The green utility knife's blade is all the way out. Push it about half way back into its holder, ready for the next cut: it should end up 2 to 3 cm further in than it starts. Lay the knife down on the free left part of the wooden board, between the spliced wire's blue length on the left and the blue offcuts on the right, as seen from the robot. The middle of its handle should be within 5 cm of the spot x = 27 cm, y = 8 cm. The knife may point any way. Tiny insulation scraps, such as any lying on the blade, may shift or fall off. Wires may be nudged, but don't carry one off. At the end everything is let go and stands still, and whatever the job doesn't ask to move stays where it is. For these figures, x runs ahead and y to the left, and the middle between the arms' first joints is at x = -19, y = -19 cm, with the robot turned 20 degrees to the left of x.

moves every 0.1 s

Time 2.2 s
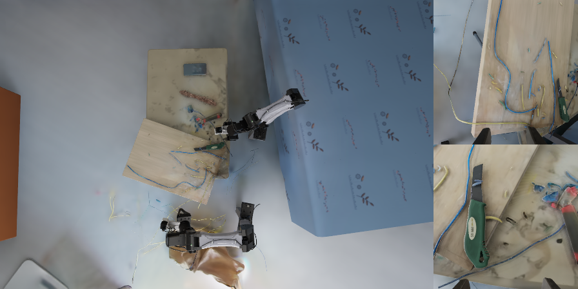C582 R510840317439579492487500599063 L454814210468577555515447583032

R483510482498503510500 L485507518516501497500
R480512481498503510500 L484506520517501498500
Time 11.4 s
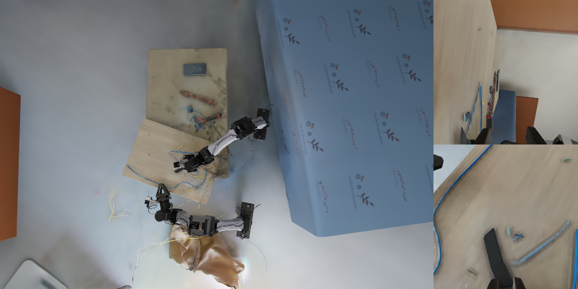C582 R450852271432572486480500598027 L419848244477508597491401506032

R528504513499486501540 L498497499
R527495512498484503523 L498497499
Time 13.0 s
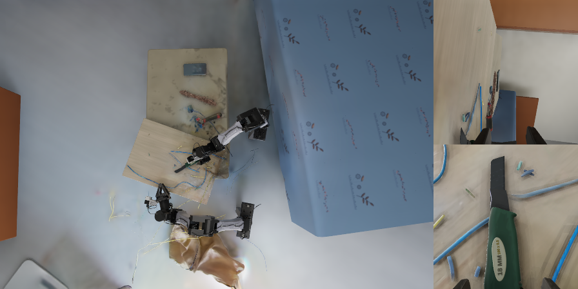C582 R467861281441575469454500589062 L419848244477508597492401506032

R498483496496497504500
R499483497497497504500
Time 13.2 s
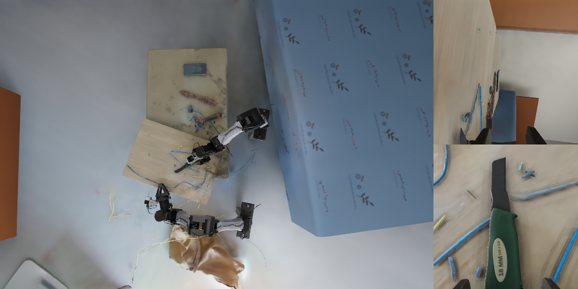C582 R467861280441574469454500589062 L419848244477508597492401506032

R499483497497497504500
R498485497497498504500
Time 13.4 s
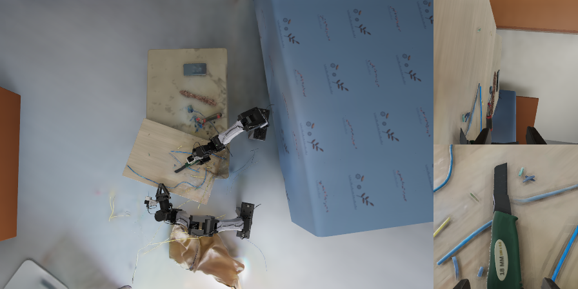C582 R467858280440573467453501588062 L419848244477508597492401506032

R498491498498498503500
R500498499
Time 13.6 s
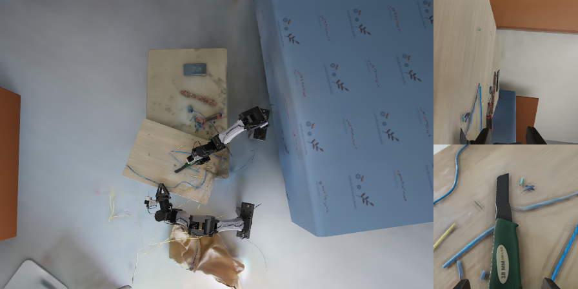C582 R467856280439571465452501588062 L419848244477508597492401506032

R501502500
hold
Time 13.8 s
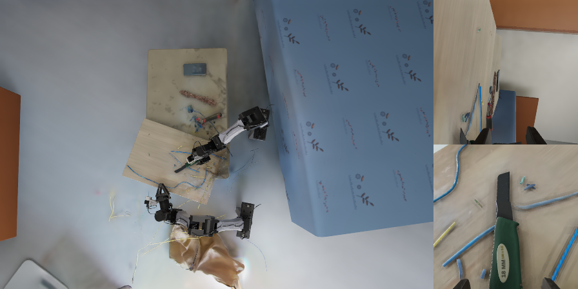C582 R467856280439571465451501587062 L419848244477508597492401506032

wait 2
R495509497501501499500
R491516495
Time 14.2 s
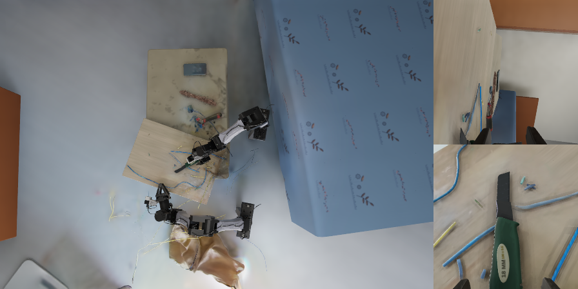C582 R467856280439571465451501587062 L419848244477508597492401506032

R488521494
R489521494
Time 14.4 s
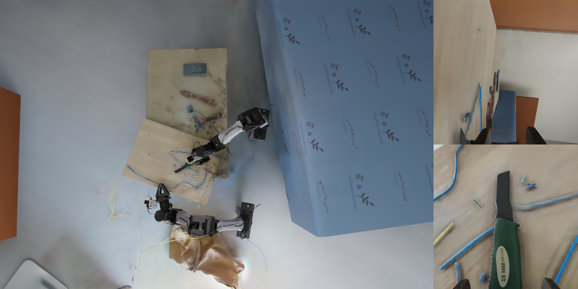C582 R466859279439571465451501587062 L419848244477508597492401506032

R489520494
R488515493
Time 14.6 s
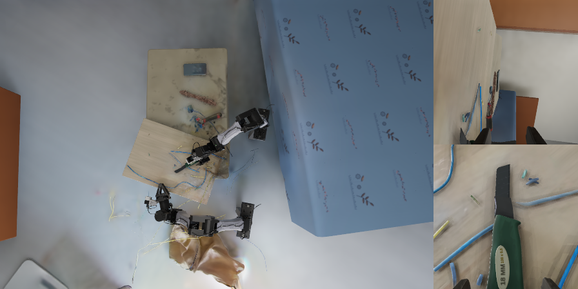C582 R466861279440572465451501587062 L419848244477508597492401506032

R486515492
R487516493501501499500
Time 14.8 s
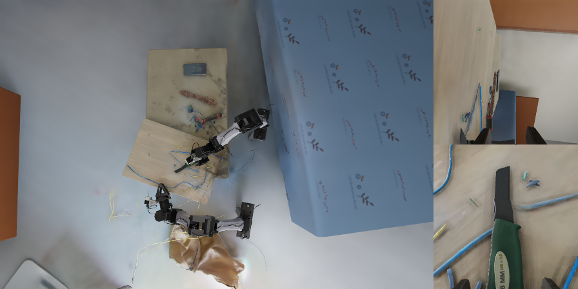C582 R465862278439571465451501587062 L419848244477508597492401506032

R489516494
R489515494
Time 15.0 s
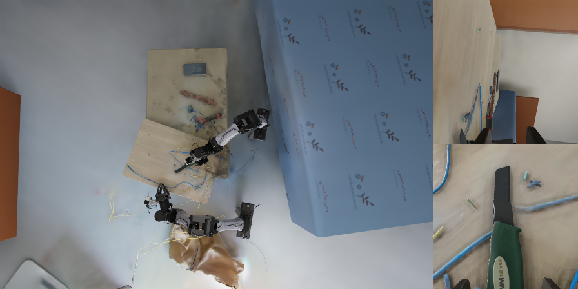C582 R464863278439572465451501587062 L419848244477508597492401506032

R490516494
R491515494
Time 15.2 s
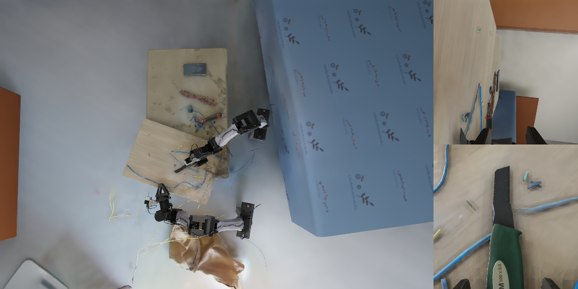C582 R463864277440572465451501587062 L419848244477508597492401506032

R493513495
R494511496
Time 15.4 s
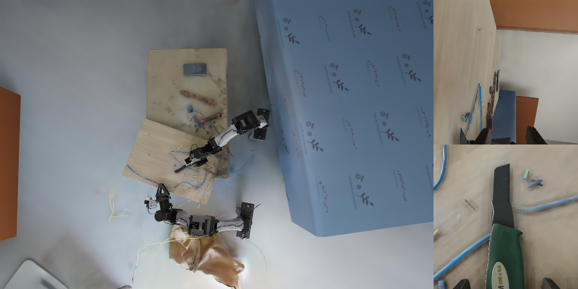C582 R463865277440572466451501587062 L419848244477508597492401506032

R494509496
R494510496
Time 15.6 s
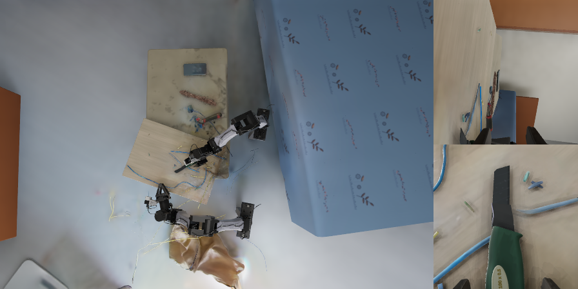C582 R462866277440572465451501587062 L419848244477508597492401506032

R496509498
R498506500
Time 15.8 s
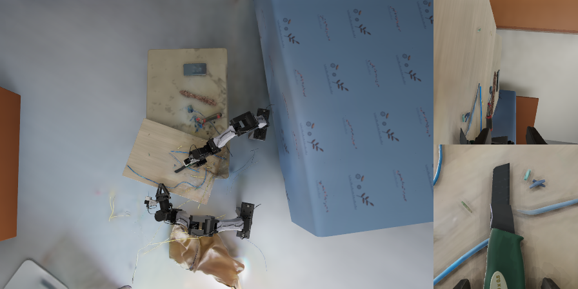C582 R461867277440572466451501587062 L419848244477508597492401506032

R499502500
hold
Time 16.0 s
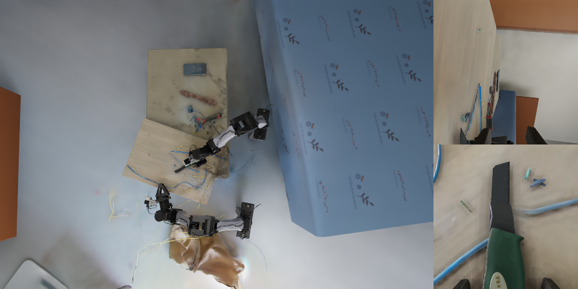C582 R461867277440572466451501587062 L419848244477508597492401506032

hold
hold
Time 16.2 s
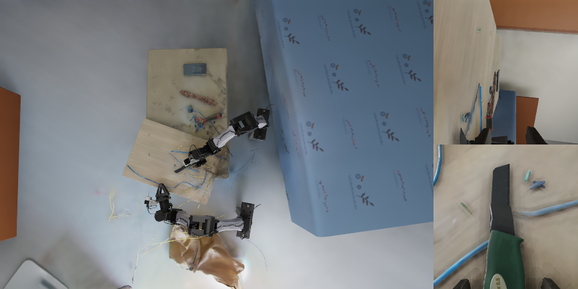C582 R461867277440572466452501588062 L419848244477508597492401506032

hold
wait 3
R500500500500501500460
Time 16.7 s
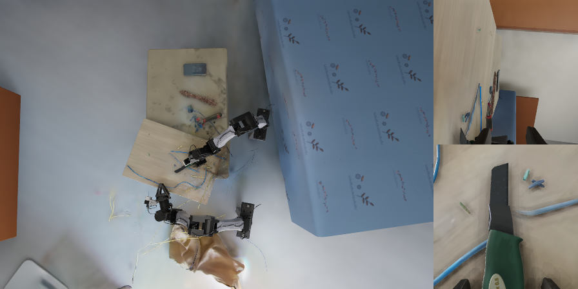C582 R461867277440572466452501588053 L419848244477508597492401506032

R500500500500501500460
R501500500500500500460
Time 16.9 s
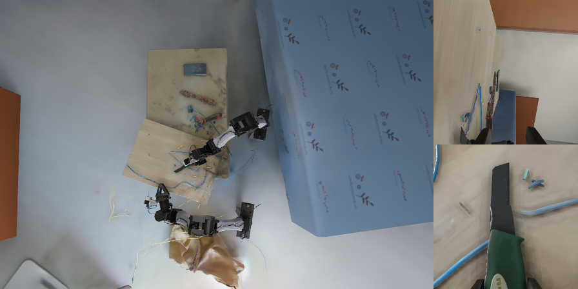C582 R461867277440572467452501588036 L419848244477508597492401506032

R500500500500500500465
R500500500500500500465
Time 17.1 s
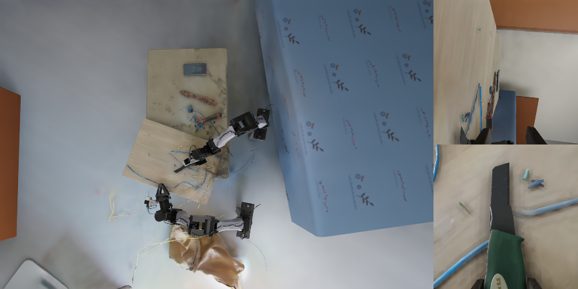C582 R461867277440572467453501588036 L419848245477508597492401506032

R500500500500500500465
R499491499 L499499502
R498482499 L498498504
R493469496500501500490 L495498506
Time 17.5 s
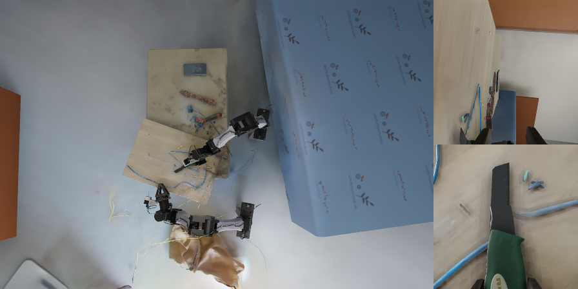C582 R460867276440573467453501588036 L418847245477508597493400506032

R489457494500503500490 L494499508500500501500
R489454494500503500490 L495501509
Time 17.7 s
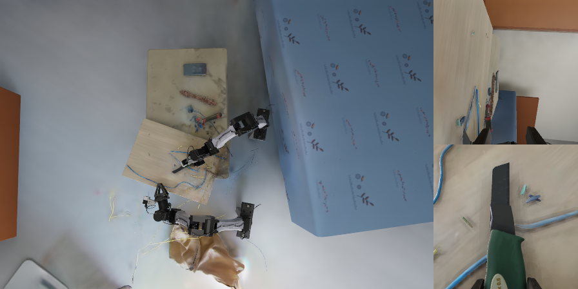C582 R457862275439572467454501589036 L417845245478507597495400506032

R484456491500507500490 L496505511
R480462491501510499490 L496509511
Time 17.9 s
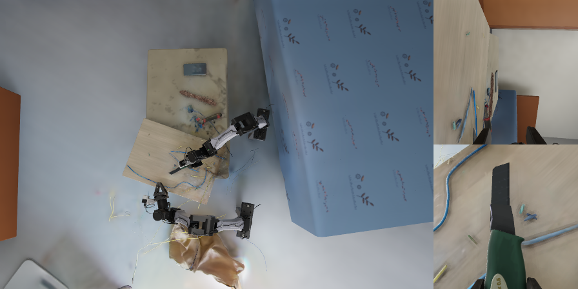C582 R454855272437571468456501590036 L417843247478506597497400506032

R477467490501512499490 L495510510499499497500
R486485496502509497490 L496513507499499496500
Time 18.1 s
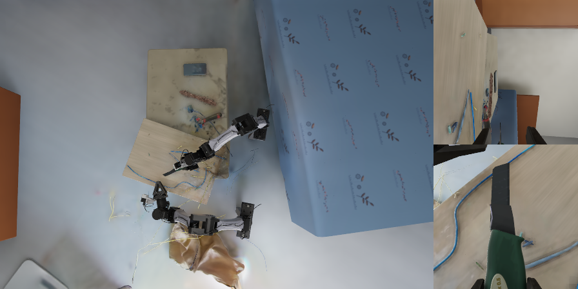C582 R448846268433568470460502592036 L416842248479506598498400506032

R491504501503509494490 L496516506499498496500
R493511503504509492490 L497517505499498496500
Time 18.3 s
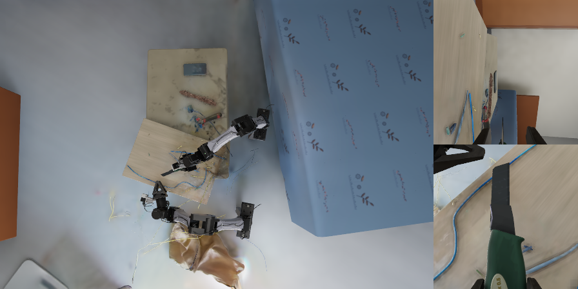C582 R446847268433569473464502593036 L416842248478506597497400506032

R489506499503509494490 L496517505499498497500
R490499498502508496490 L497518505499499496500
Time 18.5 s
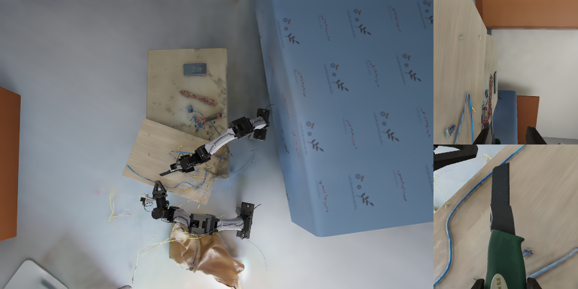C582 R444848267434571476468502595036 L415841249478506597498400506032

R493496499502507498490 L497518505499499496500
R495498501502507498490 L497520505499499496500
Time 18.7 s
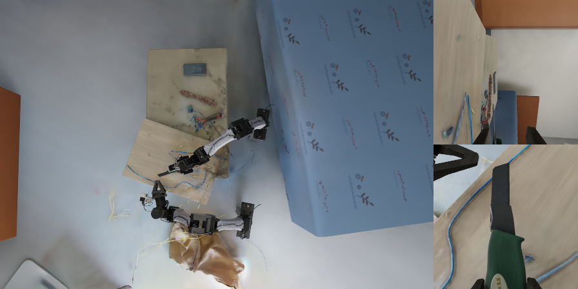C582 R442847266433571478470502595036 L415841249478506597498400506032

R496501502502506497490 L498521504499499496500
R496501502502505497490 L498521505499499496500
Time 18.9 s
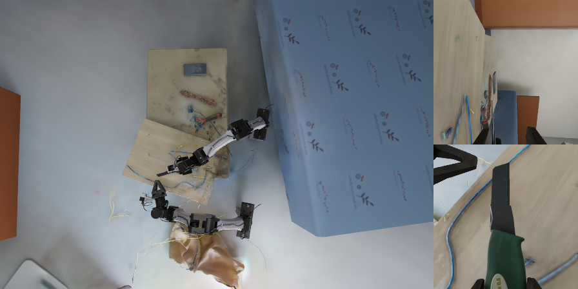C582 R441847265432571479473502596036 L415840250478506597498400506032

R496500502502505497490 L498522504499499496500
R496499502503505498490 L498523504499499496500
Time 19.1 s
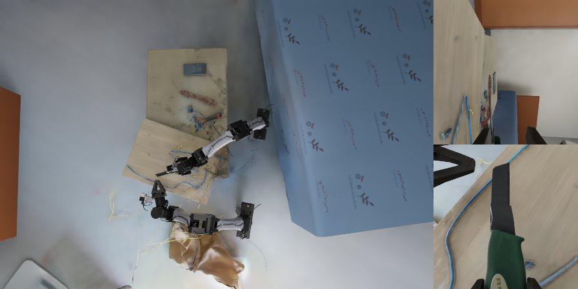C582 R439847265432571481475502597036 L415840250478506597499400506032

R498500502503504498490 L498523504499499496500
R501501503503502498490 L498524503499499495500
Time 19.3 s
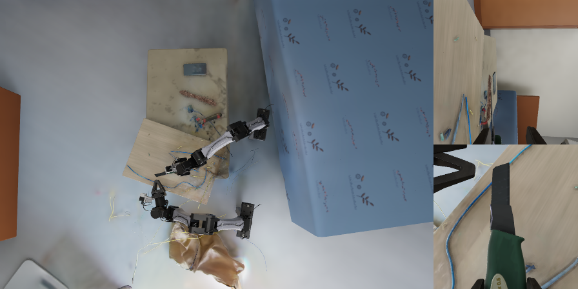C582 R438846264432571482476502597036 L415839250478506597499400506032

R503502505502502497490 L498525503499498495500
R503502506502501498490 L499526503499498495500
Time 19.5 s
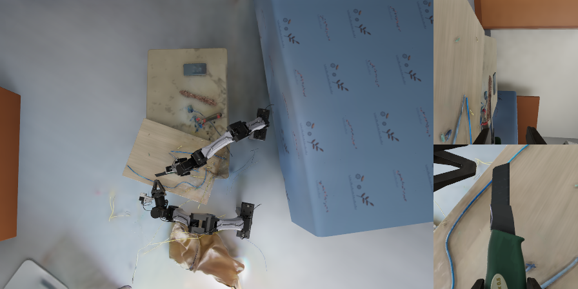C582 R439847264432572482476501597036 L414841250478506597498400506032

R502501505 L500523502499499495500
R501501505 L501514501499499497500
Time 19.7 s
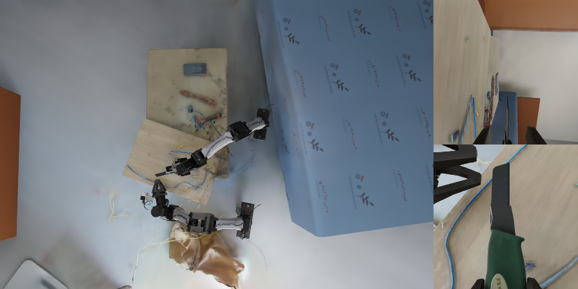C582 R439847264433572483476501597036 L414845251478507597495400507032

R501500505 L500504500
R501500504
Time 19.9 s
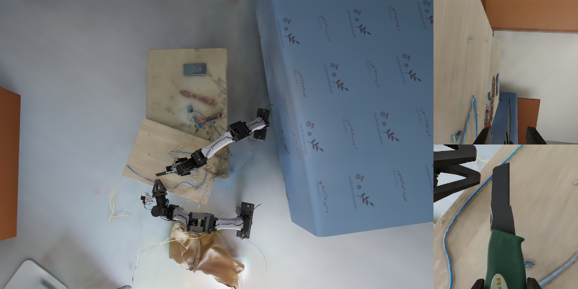C582 R439847265433573483477501597036 L414846251477508597495400507032

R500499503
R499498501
